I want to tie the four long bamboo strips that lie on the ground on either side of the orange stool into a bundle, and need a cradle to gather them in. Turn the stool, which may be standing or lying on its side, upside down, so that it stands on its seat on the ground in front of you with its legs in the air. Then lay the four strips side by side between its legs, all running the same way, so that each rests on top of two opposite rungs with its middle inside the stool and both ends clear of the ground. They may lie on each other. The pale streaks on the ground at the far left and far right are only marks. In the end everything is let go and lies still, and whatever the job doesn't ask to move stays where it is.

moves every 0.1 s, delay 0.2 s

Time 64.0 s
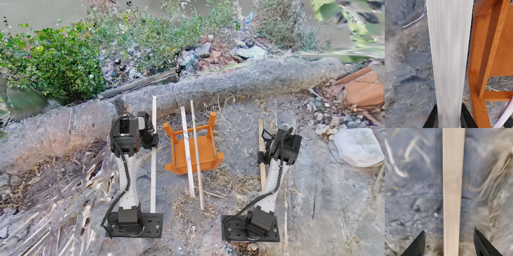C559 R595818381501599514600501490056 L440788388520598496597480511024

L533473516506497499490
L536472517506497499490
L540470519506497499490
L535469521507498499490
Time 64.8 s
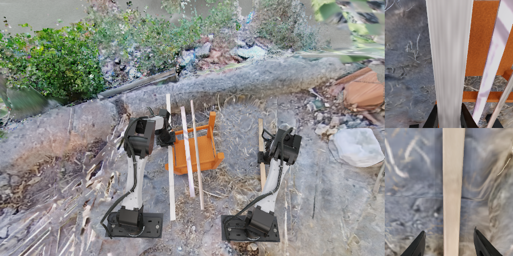C559 R595818381501599514600501490056 L463784390520598497597481511024

R501513501 L523517515504498499490
R501517499 L516530509
R500525496 L512537507
R501530497 L512535510
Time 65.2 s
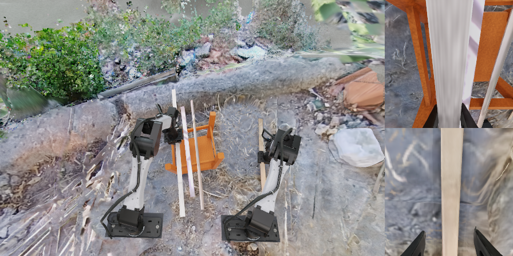C559 R595821382501599515600500490056 L471788393520598500597480512024

R500525497 L511522514504499500490
R499519496 L509516513504499500490
R499514499 L509513515504499499490
R500508501 L508509516505500499490
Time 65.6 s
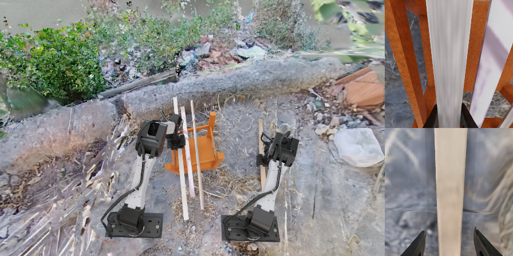C559 R595830380501599514599501490056 L473800391520598498597481513024

R499505499 L507506512504500499490
R499502498 L506500511503500499490
R499502499 L506499511503500499490
R499502499 L506499510503500499490
